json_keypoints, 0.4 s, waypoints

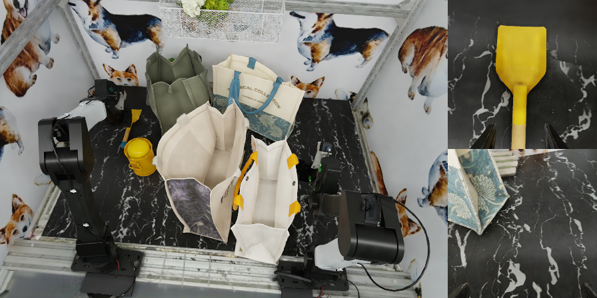R 365 -323 69, 88 0 -47, -6 -99 -11, 94. L 499 377 65, 51 3 -86, 5 -100 0, 41. Camera -166 -35 884, 57 2 -82, 6 -100 2
{"right": {"points": [258.8, -323.2, 124.6, 368.2, -266.7, 74.9, 361.6, -379.8, 62.4]}, "left": {"points": [437.9, 373.7, 168.7, 500.4, 346.5, 65.4, 497.2, 407.1, 65.3]}}

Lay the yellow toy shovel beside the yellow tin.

{"right": {"points": [258.8, -323.2, 124.7, 368.3, -266.7, 75.1, 361.7, -379.8, 62.6]}, "left": {"points": [440.0, 376.2, 123.5, 501.9, 347.9, 20.3, 500.4, 407.6, 20.3]}}
